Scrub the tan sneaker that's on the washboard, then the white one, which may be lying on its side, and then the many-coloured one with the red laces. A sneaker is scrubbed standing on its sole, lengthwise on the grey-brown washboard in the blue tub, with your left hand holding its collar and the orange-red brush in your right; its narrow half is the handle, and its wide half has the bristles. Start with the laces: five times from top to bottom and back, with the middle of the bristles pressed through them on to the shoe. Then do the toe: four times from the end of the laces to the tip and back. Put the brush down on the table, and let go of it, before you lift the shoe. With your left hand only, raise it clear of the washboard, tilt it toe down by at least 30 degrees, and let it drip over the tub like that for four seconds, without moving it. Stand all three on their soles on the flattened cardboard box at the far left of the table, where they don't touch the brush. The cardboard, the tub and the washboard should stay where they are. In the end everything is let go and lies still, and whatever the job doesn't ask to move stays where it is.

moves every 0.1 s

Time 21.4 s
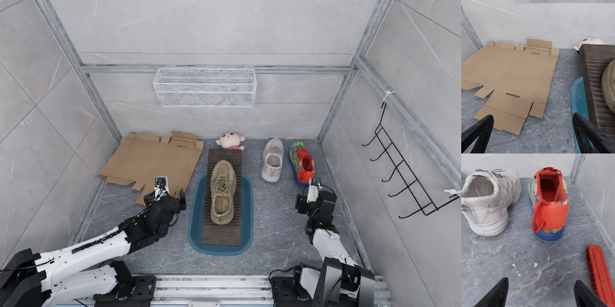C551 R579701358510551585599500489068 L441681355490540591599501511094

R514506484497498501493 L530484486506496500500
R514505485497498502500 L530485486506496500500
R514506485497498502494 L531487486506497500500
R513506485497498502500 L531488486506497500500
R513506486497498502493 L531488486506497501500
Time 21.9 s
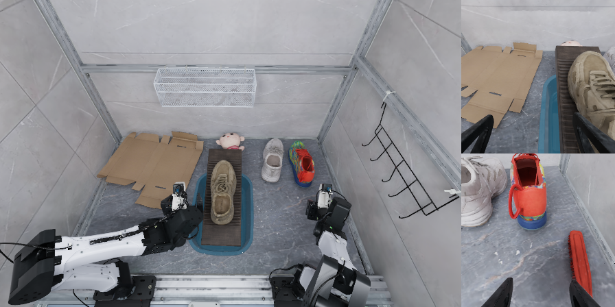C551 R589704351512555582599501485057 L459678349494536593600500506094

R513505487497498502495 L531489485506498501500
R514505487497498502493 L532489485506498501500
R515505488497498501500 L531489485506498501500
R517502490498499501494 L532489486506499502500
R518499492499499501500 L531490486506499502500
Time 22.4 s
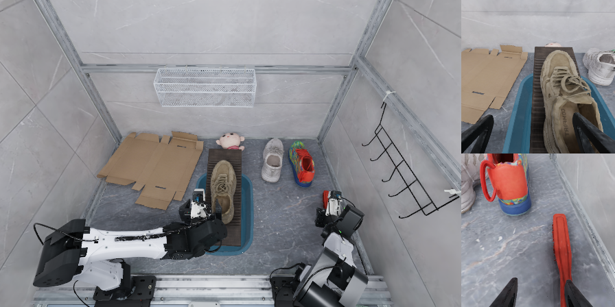C551 R595708345514560579598502481048 L475677343499533594600499502094

R512495497 L519491490505498503500
R510496500 L516492492505498502500
R507498501501497500500 L514492494505498503500
R509499501 L516492493505499503500
R508496503502499499500 L514493494505499503500
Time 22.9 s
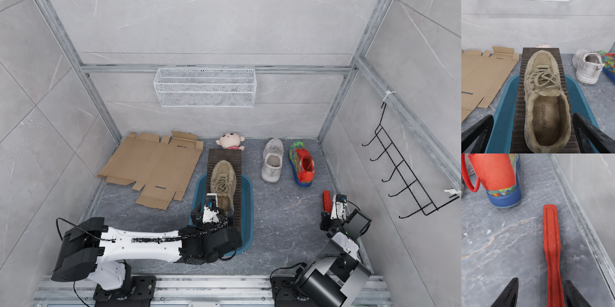C551 R600711342514563576598503479047 L486676339502531595600498499094

R508494504503499499494 L509495497504498503500
R508493505503499498494 L507497500504498503500
R508495504503499499500 L506498501504498503500
R508495505503498499500 L505498501504498503500
R508495505503498499500 L506497501505498502500
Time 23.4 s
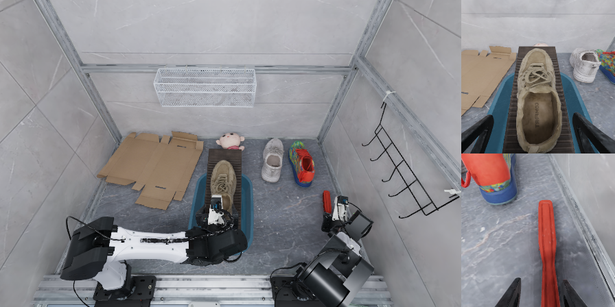C551 R602713341514564576597504478041 L490678339502531595600498499094

R507494505503498499500 L507496501505499502500
R507493506503498498500 L508496501505499503500
R506491506503498498500 L505495501504499503500
R505490507503498498500 L503495500504499504500
R505489507504499498500 L501493500504498503500
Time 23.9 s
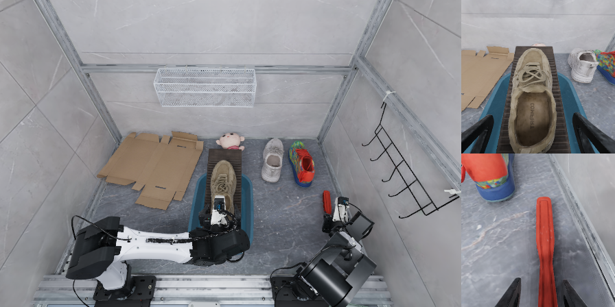C551 R603714341514564575598504478041 L492679339502530595600498498094

R505490506504499499500 L500493500504498503500
R504490506503499499500 L500493500503498503500
R503492505503499499500 L499493499503498503500
R502495504 L499495499503499503500
R500498501 L497498499502499503500
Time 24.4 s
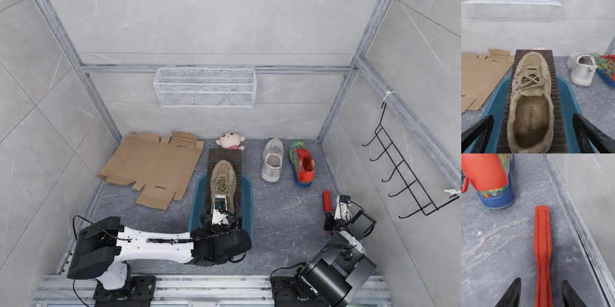C551 R604712342515562577598503479041 L492676339501527596600498499094

L497501500501499503500
L498502500
L499502500
hold
hold
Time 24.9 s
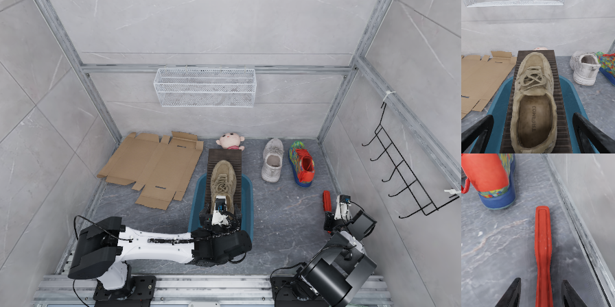C551 R604712342514562577598503479041 L492677339500527596600501500094

hold
R505507505501500498500 L503506506502501497500
R510513509502500496500 L506513512504501495500
R509520510501500497500 L503520516504500496500
R506519508501500497500 L501522518502500498500
R502516506501500497500 L499516517
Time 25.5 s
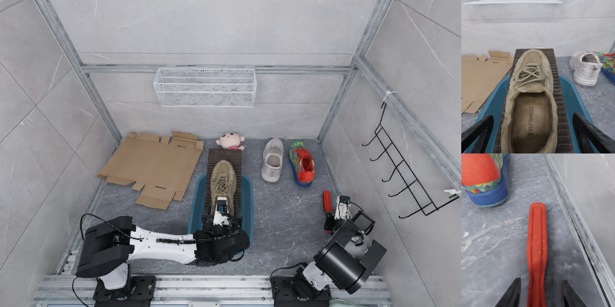C551 R607717345515561578598503479041 L492682342500523597600500500094

R500514503 L500512514501500498500
R497512500 L501510509
R496513498499501500500 L501511508
R496513498 L499512507
R495516497497502502500 L498512508
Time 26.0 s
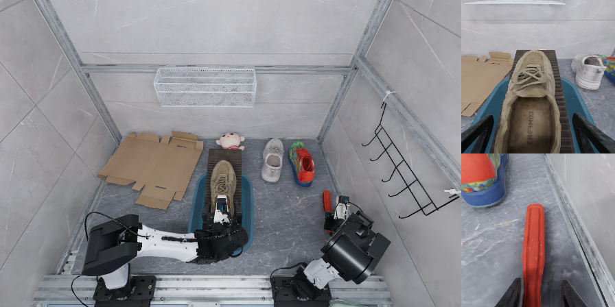C551 R608720347515560579598501480041 L492684345499521598600499501094

R493517497497502502500 L498514509498502500500
R493517496497502502500 L499515509497502500500
R494516495497502502500 L499513507497502500500
R495513495497502502500 L500511505497502500500
R495510495498502502500 L500509503498503500500
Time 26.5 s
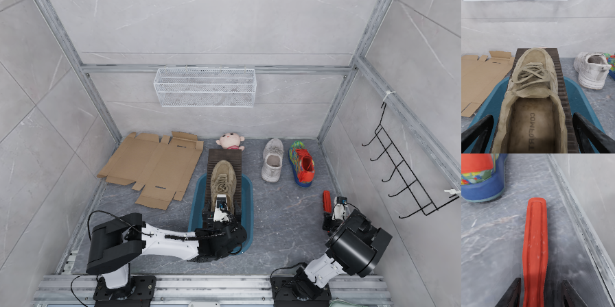C551 R608723347515561578598502481041 L492686347498522598600500502094

R495508495498502502500 L500508503498503500500
R495508495498502502500 L500508503498503500500
R494509494497502502500 L500508503498502500500
R494509494497502502500 L500507502
R495508495498502502500 L501505501
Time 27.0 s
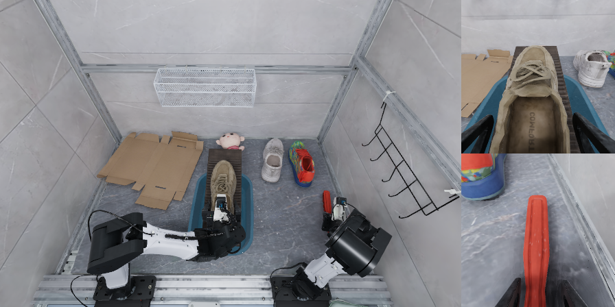C551 R607724347515561578598502480041 L492688348500523597600500500094

R497506496 L500503500
R499503498
hold
hold
hold
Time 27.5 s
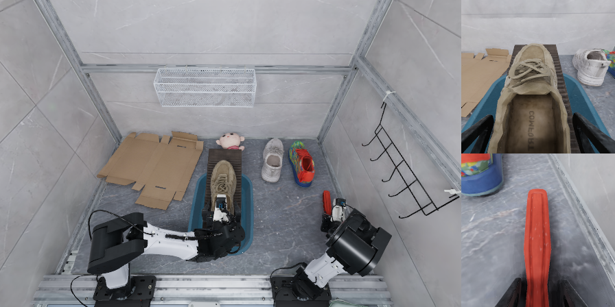C551 R607725346515562577598503478041 L492688348501523597600500499094

hold
R499500500500499500460 L500499500500500500460
R499500500500499500460 L500499500500500500460
R499500500500499500481 L500499500500500499460
R499500500500499500482 L500499500500500500460
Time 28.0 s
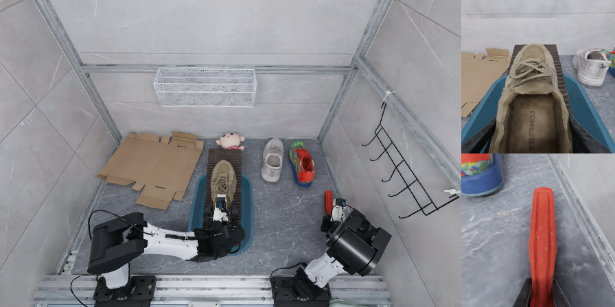C551 R607725346515562577598503478019 L492688348501523597600500499071

R499500500500499500482 L500499500500500500460
R499500500500499500482 L500499500500500500460
R494496496497499503490
R489493492494499506490
R482481493494496506490
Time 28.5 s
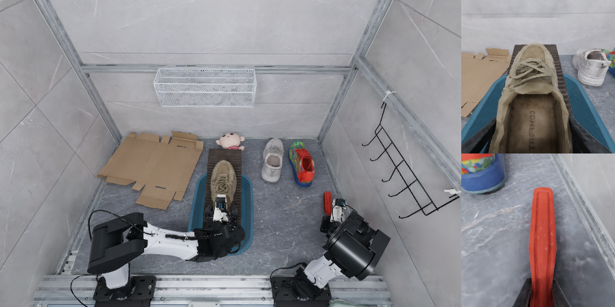C551 R604724344513565575598505478019 L492688348501523597600500499071

R477470496495492505490
R472465500497489503490
R467466501497486503490
R460473500496484504490
R458476499495483505490
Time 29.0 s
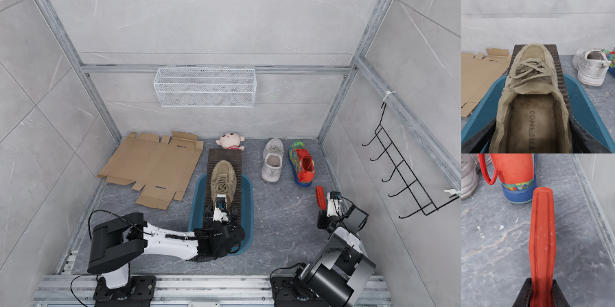C551 R594712344502567574600506492019 L492688348501523597600500499071

R457476499496483505490
R457475499496484505490
R457474500497484504490
R458473500497484504490
R458472499497484504490
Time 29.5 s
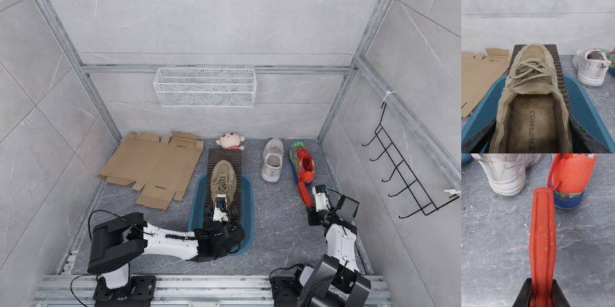C551 R578703345484570570599510513019 L492688348501523597600500499071

R459471499497484504490
R458471499498484504490
R458471499498484504490
R458471498498484504490
R459470498498485504490
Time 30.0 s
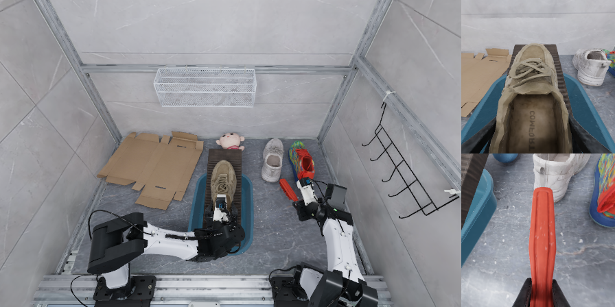C551 R563695345468571562593513534019 L492688348501523597600500499071

R459470498498485504490
R458470498497485504490
R459470498497486505490
R459472498496486505490
R460473497495486505490
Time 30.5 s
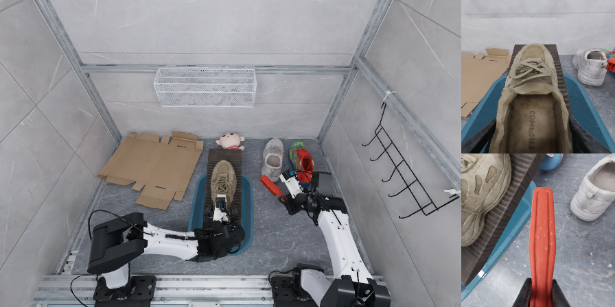C551 R549686345455572553584515551019 L492688348501523597600500499071

R459473497495486505490
R459472497495486505490
R459472496496486506490
R458471496496485506490
R458471495496485506490
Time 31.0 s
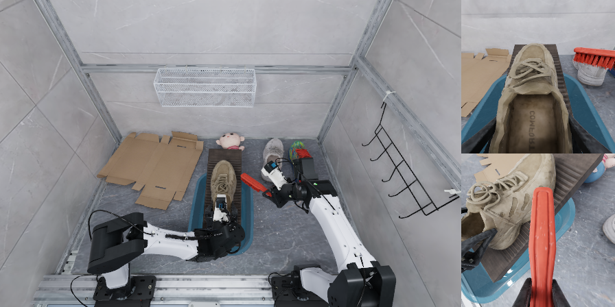C551 R532677346442572537570521569019 L492688348501523597600500499071

R458472495496483506490
R462475495497483506490
R470480494498486505490
R474486493499485506490
R477489493500484506490
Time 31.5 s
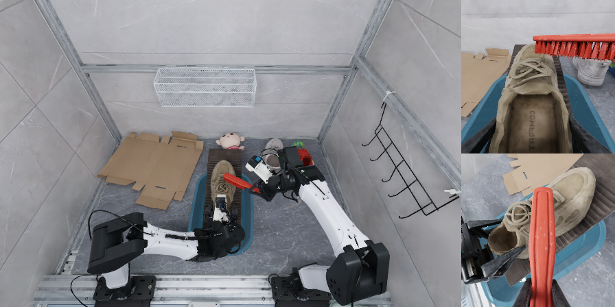C551 R520672346433570523555526580019 L492688348501524597600500499071

R478489494500484506490
R481489495501486505490
R484490494501487505490
R487492494501488505490
R489494494501489505490
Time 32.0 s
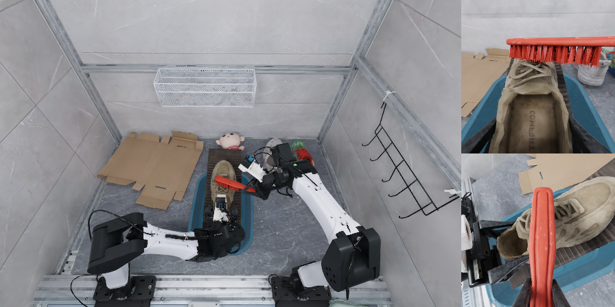C551 R515673346428568513542528586019 L492688348501524597600500499071

R489496494501489506490
R489495493501489506490
R490494494500490505490
R492493494500492504490
R494491495500495504490
